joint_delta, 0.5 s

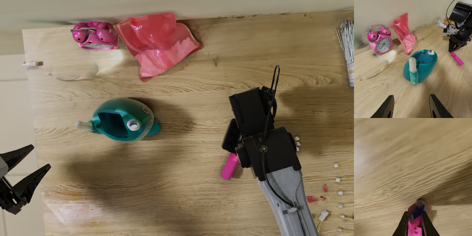R joints 18 137 114 -74 -6 38, 358 -5 26, -14 3 -99, -10 -100 -1, 19. L joints 45 91 65 -77 61 88, 248 380 181, 70 -54 -47, -48 -84 24, 48. Camera 480 134 809, -14 2 -99, 24 -97 -5

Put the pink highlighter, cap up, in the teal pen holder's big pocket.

R497500496502501497527 L500500500500500500501
